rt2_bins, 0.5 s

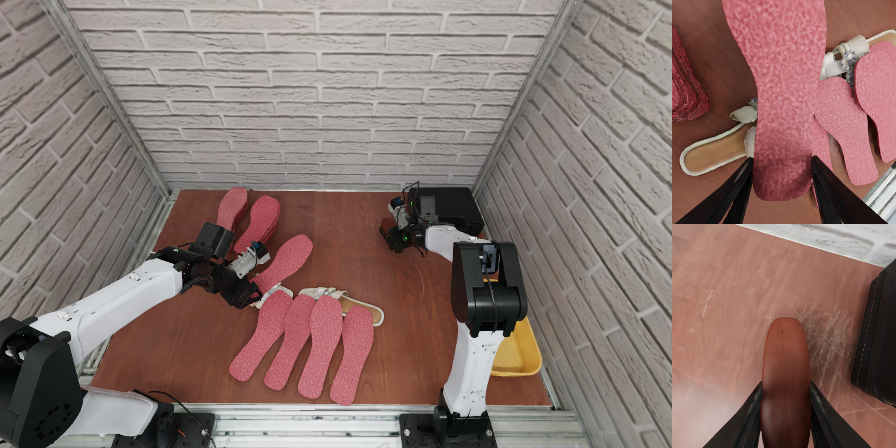R 511 -252 51, 57 23 -79, 37 -93 0, 43. L 293 155 108, 24 -35 -91, -70 -71 9, 57. Camera -52 -57 802, 63 -1 -78, 0 -100 1

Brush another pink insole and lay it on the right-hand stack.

0 128 128 128 128 128 128 177 174 92 125 126 128 95 131
